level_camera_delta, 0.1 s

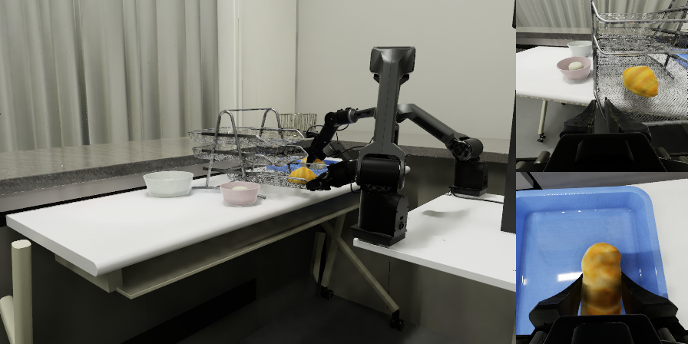R 233 274 1746, -34 87 37, 74 0 67, 50. L 154 241 1149, -79 38 49, 53 -1 85, 17. Camera 301, 0 18 98, 100 0 0

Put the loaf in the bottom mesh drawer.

R501479498500500500459 L500500500500500500495
